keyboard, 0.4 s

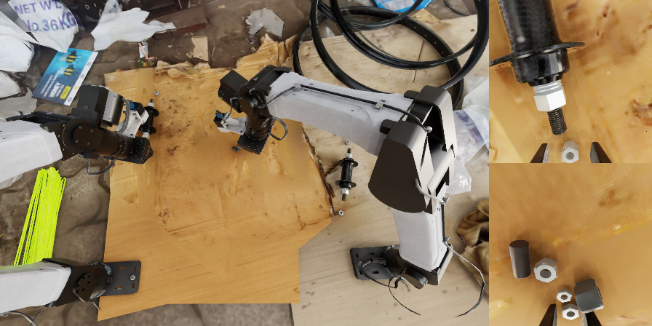R 30 534 251, -3 100 0, 41 1 91, 21. L -283 523 227, 5 96 27, 98 0 -20, 34. Camera 547, 1 94 35, 100 -1 0

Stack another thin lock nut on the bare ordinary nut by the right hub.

R> x21
